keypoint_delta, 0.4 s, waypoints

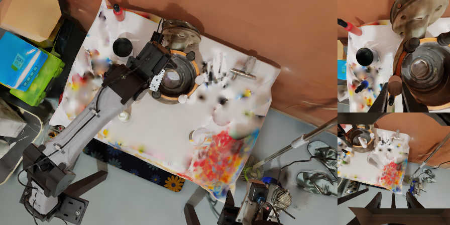R 172 694 -133, 12 80 59, 98 0 -20, 50. L -59 832 214, 6 90 42, 93 11 -36, 25. Camera 972, 1 100 10, 100 -1 0

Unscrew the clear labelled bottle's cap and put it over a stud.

R500500500504500499496500501 L498505494497498507507499502
